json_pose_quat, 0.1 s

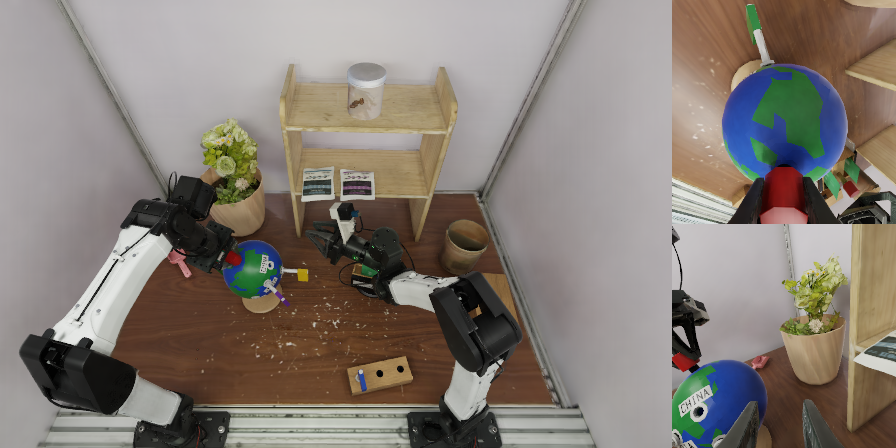R 392 13 238, 46 89 6, 88 -44 -18, 31. L 312 203 235, 28 -26 -92, 82 -43 37, 28. Camera -125 -42 883, 64 0 -77, 0 -100 0
{"right": {"position": [0.392, 0.013, 0.238], "rotation": [0.432, -0.616, -0.302, -0.585], "gripper": 0.031}, "left": {"position": [0.312, 0.203, 0.235], "rotation": [0.187, 0.844, 0.500, 0.058], "gripper": 0.028}}

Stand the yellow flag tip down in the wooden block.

{"right": {"position": [0.359, 0.016, 0.205], "rotation": [0.464, -0.595, -0.362, -0.547], "gripper": 0.030}, "left": {"gripper": 0.014}}
